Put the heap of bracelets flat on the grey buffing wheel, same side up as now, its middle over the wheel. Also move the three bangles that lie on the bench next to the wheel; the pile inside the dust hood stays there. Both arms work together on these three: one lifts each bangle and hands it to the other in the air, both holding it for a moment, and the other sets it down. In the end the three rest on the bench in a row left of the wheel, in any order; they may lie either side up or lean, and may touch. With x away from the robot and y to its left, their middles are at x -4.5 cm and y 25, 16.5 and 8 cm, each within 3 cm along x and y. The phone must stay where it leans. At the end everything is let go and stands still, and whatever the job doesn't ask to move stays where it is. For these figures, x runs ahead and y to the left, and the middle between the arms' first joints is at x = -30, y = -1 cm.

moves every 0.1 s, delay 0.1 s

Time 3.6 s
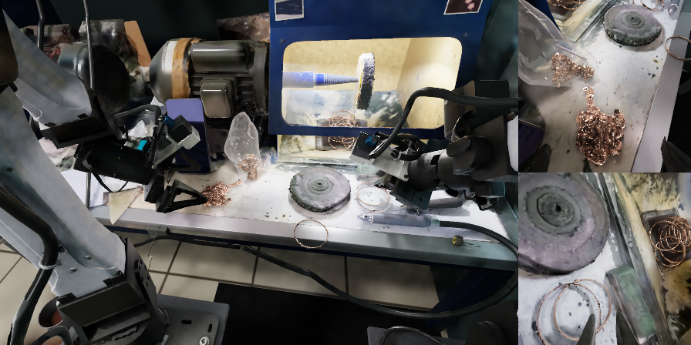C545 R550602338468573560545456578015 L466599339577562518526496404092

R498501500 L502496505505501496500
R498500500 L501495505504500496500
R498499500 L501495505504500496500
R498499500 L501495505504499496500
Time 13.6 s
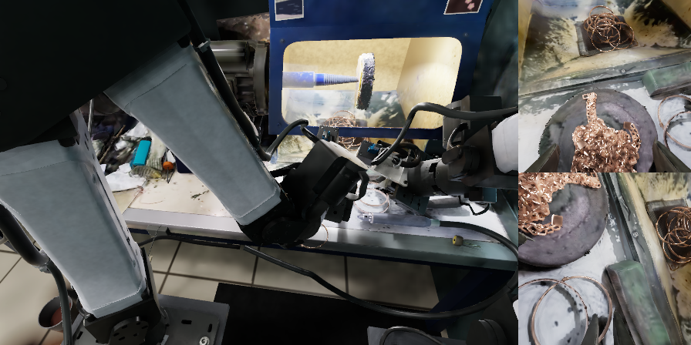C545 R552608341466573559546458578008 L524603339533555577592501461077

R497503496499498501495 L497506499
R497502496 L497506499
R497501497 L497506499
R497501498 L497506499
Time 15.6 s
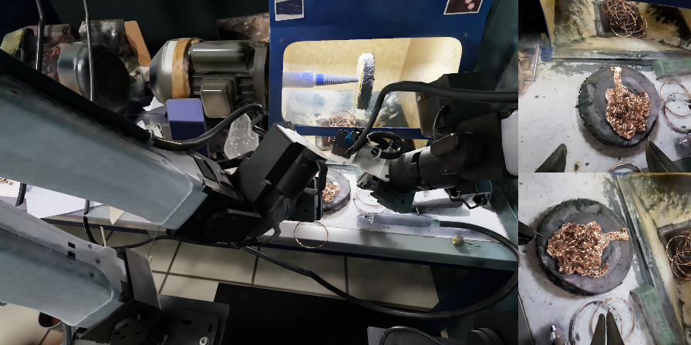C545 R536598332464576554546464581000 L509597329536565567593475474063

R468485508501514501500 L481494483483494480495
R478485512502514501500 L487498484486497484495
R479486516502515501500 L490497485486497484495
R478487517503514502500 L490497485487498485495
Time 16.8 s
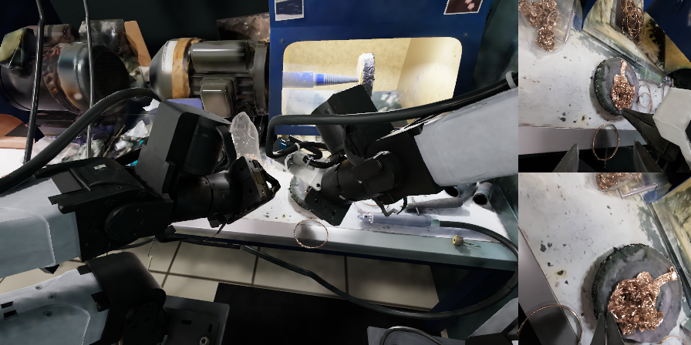C545 R518601329473582550558473576000 L498588323554563556577436499042

R497482512505503501500 L505509500496501497495
R497481512506503501500 L504511500496501498495
R496480514507503502500 L502509498497501499495
R496480514507503502500 L500508497497501499495
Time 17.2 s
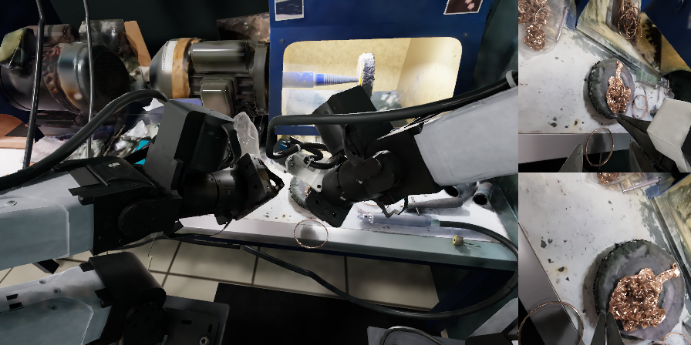C545 R518601328474583549559473577000 L500589325555563555575434500035

R495480514507503502500 L499507496498501499495
R496480514507503502500 L499505496498501499495
R496480514507503502500 L499506496498501500495
R496483512506502502500 L499505496498501500495
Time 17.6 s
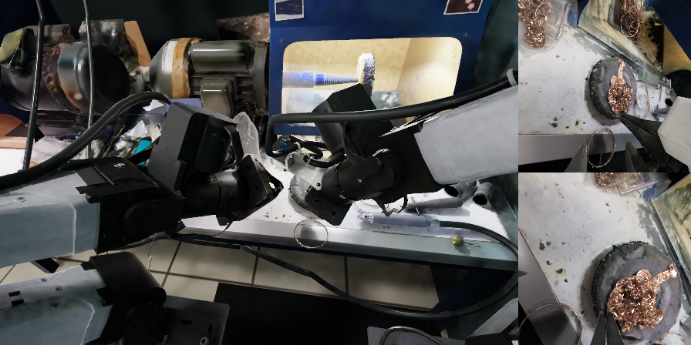C545 R518599330474582551560472575000 L501590325556563554575434500028

R497488508504501501500 L499505496
R498494504 L499503498
R498497502
hold
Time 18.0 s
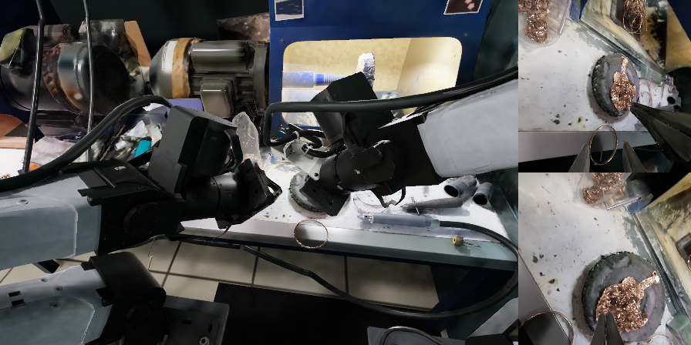C545 R517596332474580554561470574000 L500591324556564553575434501026

hold
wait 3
R514504498500497499508
R529507496499494498508
R540512492499491497506
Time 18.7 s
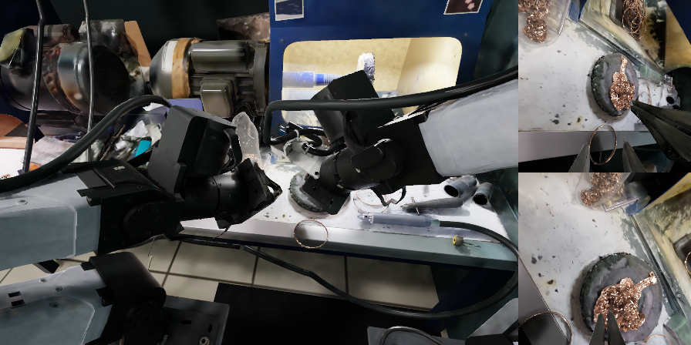C545 R520594334474578557561468572005 L500591324556564553575434500026

R543515488498486497505
R541514487498483497505
R529510488498483499500
R524507492500482499505
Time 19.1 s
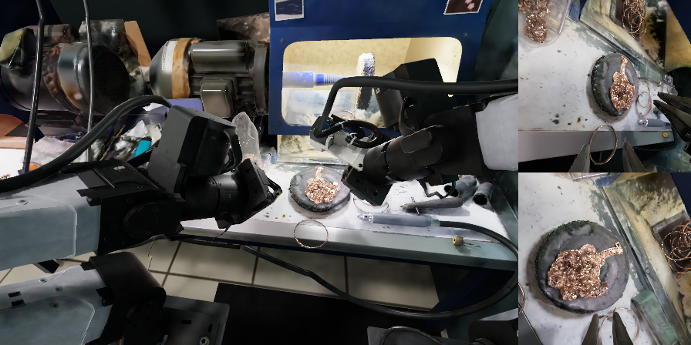C545 R536594335474578557556465575010 L500591324556564553575434500026

R524505498502483500505
R520503501502485500500
R513513499500487501500
R508520496499489502500
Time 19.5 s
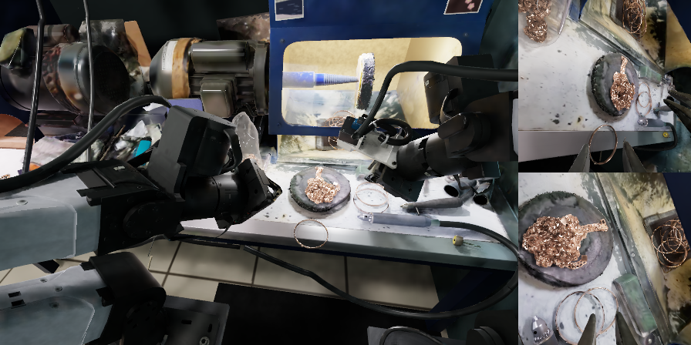C545 R545595336469577556548462579014 L500591324556564553575434501026

R507525493498492502500
R503522490497494502500
R501525486495495502500
R500527485495496502500
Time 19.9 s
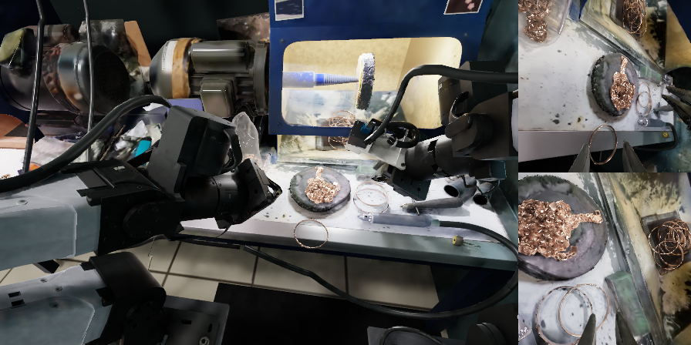C545 R548597338468576557545459580014 L500591324556564553575434501026

R501528484494497503500
R500526484494497503500
R499517489496497503500
R498510493497497502500
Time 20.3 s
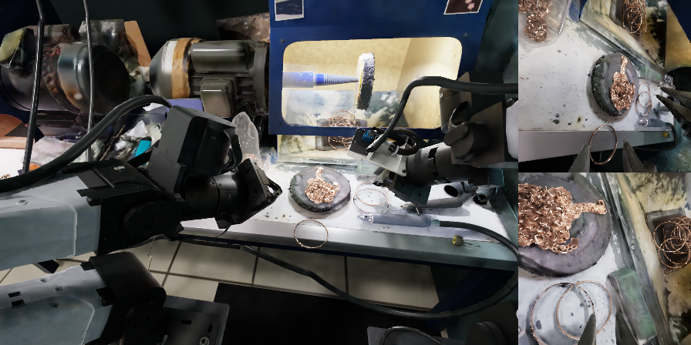C545 R549601339467576556544459580014 L500591324556564553575434500026

R498509492497498503500
R498509493497498503500
R498509492497498503500
R499509492497498503500
R499509492497499502500
R498509493497499502500
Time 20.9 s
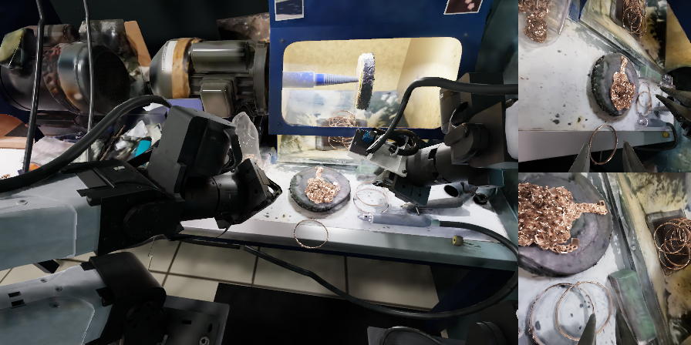C545 R549601338467576556543459580014 L500591324556564553575434500026

R498509493497499502500
R498508493497499502500
R499506494
R499504495
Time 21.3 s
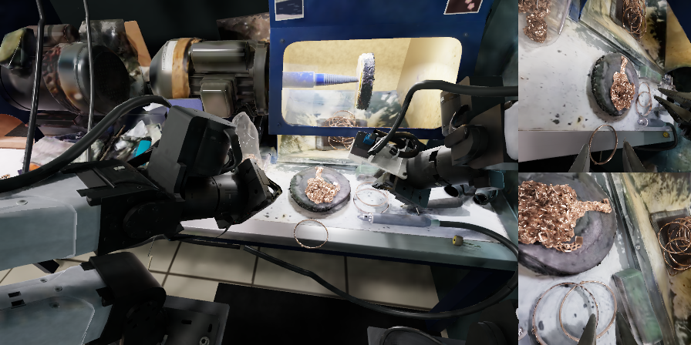C545 R549602338465576555543461582014 L500591324556564553575434500026

R500503497
R500502498
hold
hold
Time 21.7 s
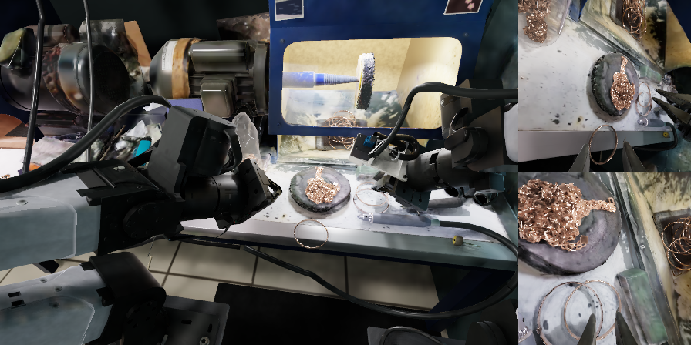C545 R549602337464576554543462582014 L500591324556564553575434500026

hold
R501504499
R501507499
R501509501
R501507504
R501506504
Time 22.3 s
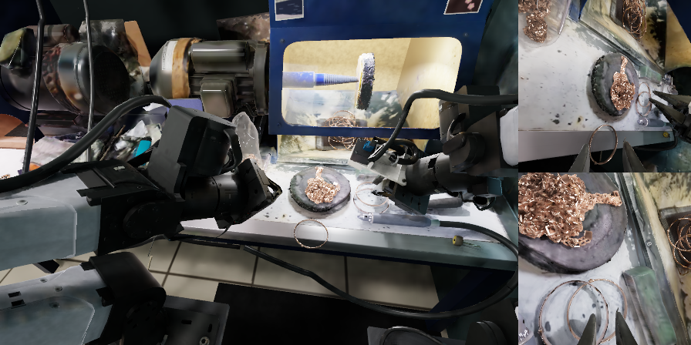C545 R549605337464577553543463582014 L500591324556564553575434500026

R501506503
R501506503
R501506504
R502505504
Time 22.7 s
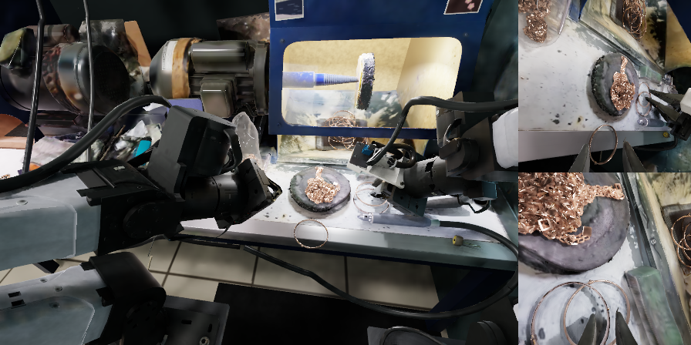C545 R549608337464577553543463582014 L500591324556564553575434500026

R502505504
R501504502
R502504501
R502504499
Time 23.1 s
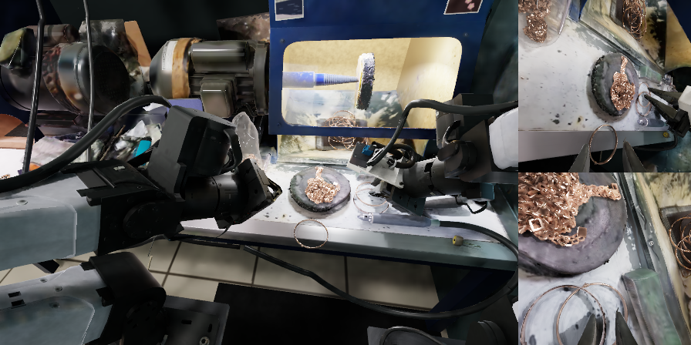C545 R549608339463575554543462582014 L500591324556564553575434500026

R502504499
R502504499
R502504499
R502504499
R502504499
R502504499
R502504499
R502504499
R502504499
R502504499
R502504499
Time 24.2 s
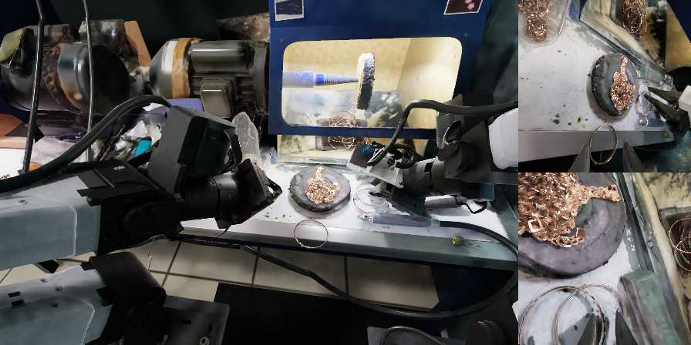C545 R549608339463575555543462582014 L500591324556564553575434500026

R502505498
R502505498499501498495
R502505498499501498495
R502504498498501498495
R502504498498501498495
R502503498499501498495
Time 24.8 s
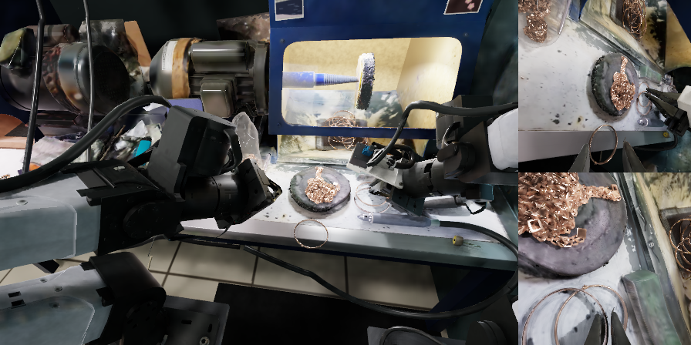C545 R549608339463575555543462582005 L500591324556564553575434500026

R502503498499501498495
R502503498499501499495
R502503498
R503493505501501498508
R503483512503501498500
R504478514504501498500
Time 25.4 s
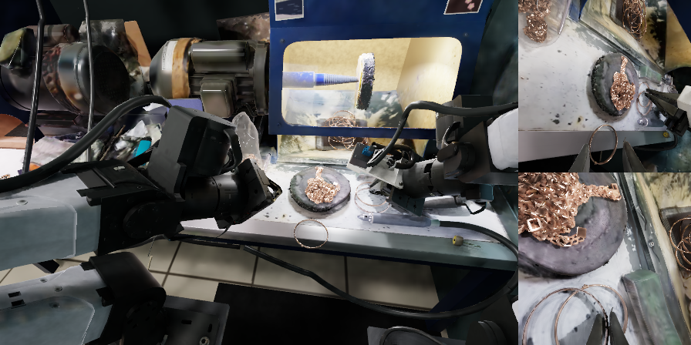C545 R549608339463576554543462582005 L500591324556564553575434500026

R502474515505501499500
R500468515506500500500
R498463515507499501500
R485453511508501502500 L510487498501496499500
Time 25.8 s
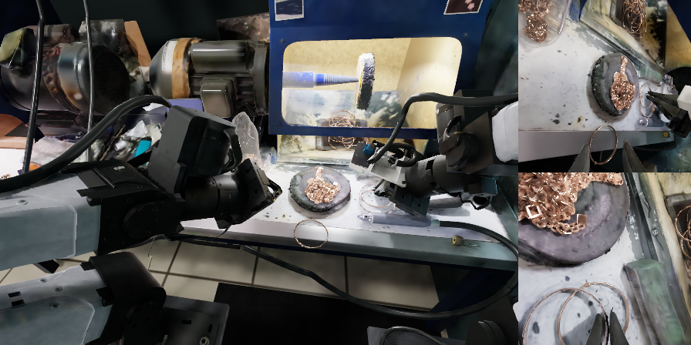C545 R551608337468581550544466583005 L500591324556564553575434500026

R471444507508503504500 L520473496502492499500
R459447507507506506500 L523469497503489498500
R456457509506511508500 L519469504503484496500
R461466510504512509500 L510480505502483498500
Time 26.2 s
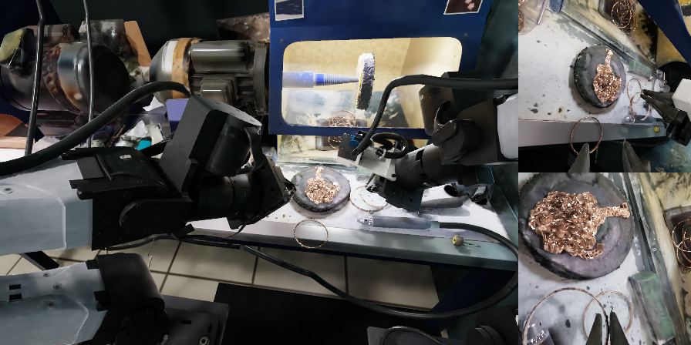C545 R541600334471581550545465582005 L507585320555564554575434502026

R466471509502513510500 L507487506501485498500
R470472509502513510500 L507489508502488497500
R470470510503511510500 L507490508502491497500
R473468513504509510500 L508490507502493497500
